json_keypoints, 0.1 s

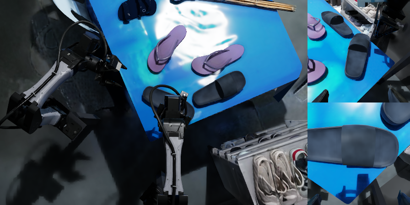R 337 -64 143, 21 4 -98, 25 -97 1, 91. L 320 196 201, 27 -87 -42, -91 -38 19, 73. Camera 264 -24 1331, 5 5 -100, 64 -77 0
{"right": {"points": [312.6, -69.6, 260.0, 323.3, -10.5, 142.1, 351.5, -118.0, 143.2]}, "left": {"points": [287.2, 299.5, 251.0, 278.1, 178.2, 209.3, 362.2, 213.2, 192.0]}}

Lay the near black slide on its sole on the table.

{"right": {"points": [311.6, -68.8, 262.8, 323.2, -9.5, 145.1, 351.5, -117.4, 146.4]}, "left": {"points": [287.2, 299.4, 251.2, 277.6, 177.8, 209.6, 362.7, 213.3, 192.1]}}
